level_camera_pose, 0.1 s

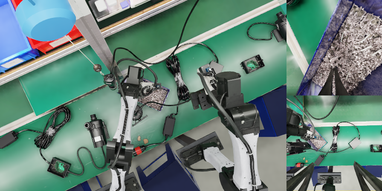R 221 774 97, -19 89 41, 91 1 41, 92. L -10 1057 144, 23 96 17, 10 15 -98, 3. Camera 1087, 0 100 10, 100 0 0
R555694274481589541591501541092 L498764286523596517510515402003

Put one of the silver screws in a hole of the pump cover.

L497752286519595526514524404000
